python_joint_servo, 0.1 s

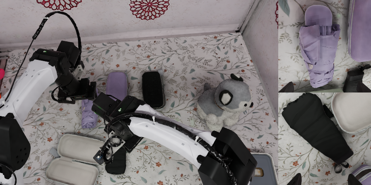R joints 49 112 90 -61 -3 -85, 251 5 100, 5 12 -99, 71 70 12, 62. L joints -18 128 112 -72 12 -13, 407 137 101, -3 -21 -98, -8 -97 21, 86. Camera 21 -40 833, 48 -3 -88, -8 -100 -1
right.servo_j([0.855, 1.962, 1.568, -1.070, -0.054, -1.478])
right.gripper.move(0.062)
left.servo_j([-0.306, 2.226, 1.948, -1.257, 0.215, -0.232])
left.gripper.move(0.086)

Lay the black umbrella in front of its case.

right.servo_j([0.907, 1.986, 1.634, -1.168, -0.041, -1.673])
right.gripper.move(0.068)
